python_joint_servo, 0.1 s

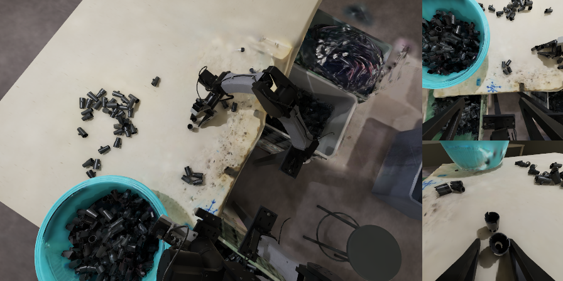R joints -7 138 90 -34 -64 -79, 463 -95 20, 19 89 -42, 97 -22 -3, 47. L joints 12 76 99 -85 7 11, 271 228 316, 45 -2 -89, -2 -100 1, 92. Camera 288 80 848, 9 -15 -98, -87 -50 0
right.servo_j([-0.130, 2.405, 1.578, -0.600, -1.121, -1.384])
right.gripper.move(0.047)
left.servo_j([0.208, 1.330, 1.723, -1.489, 0.123, 0.197])
left.gripper.move(0.092)

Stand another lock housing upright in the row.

right.servo_j([-0.165, 2.344, 1.613, -0.707, -1.098, -1.419])
